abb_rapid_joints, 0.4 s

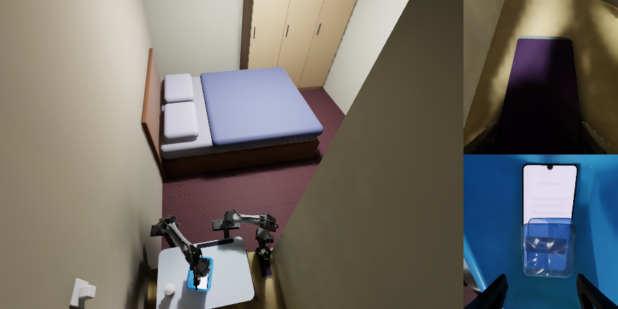R joints 40 121 106 -71 -6 48, 314 56 110, -1 13 -99, -14 -98 -13, 72. L joints 76 174 66 37 45 63, 194 521 -278, 75 6 -66, 8 -100 0, 80. Camera 714 210 1604, -67 6 -74, 9 100 0
T_ROB_R: MoveAbsJ [40.0,120.6,105.6,-70.7,-6.1,48.3], vmax, fine, tool0;
T_ROB_R: g_MoveTo 72.1;
T_ROB_L: MoveAbsJ [76.3,174.1,66.2,37.3,45.4,63.3], vmax, fine, tool0;
T_ROB_L: g_MoveTo 80.2;

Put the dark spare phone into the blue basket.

T_ROB_R: MoveAbsJ [38.5,102.9,91.9,-60.2,3.3,40.5], vmax, fine, tool0;
T_ROB_R: g_MoveTo 77.6;
T_ROB_L: MoveAbsJ [75.7,160.1,54.4,35.2,44.0,62.9], vmax, fine, tool0;
T_ROB_L: g_MoveTo 60.7;
